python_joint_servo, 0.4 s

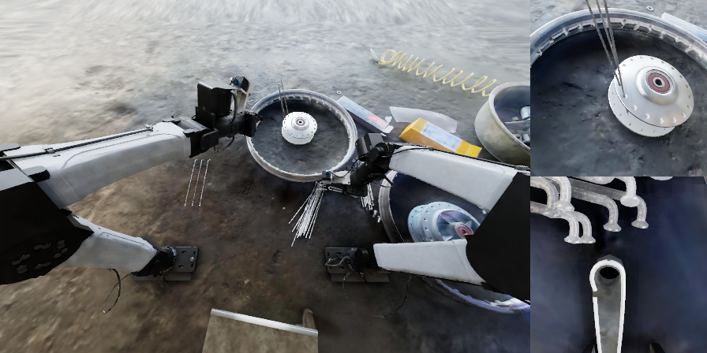R joints -3 92 48 -47 1 -80, 245 -322 13, -2 -1 -100, 97 -23 -1, 32. L joints -31 101 70 2 9 -13, 432 18 184, 66 -57 -48, -51 -82 27, 23. Camera 50 -9 562, 41 0 -91, 1 -100 0
right.servo_j([-0.050, 1.602, 0.846, -0.828, 0.011, -1.389])
right.gripper.move(0.032)
left.servo_j([-0.548, 1.760, 1.215, 0.031, 0.152, -0.232])
left.gripper.move(0.023)

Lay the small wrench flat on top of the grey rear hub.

right.servo_j([-0.050, 1.603, 0.841, -0.831, 0.009, -1.390])
right.gripper.move(0.000)
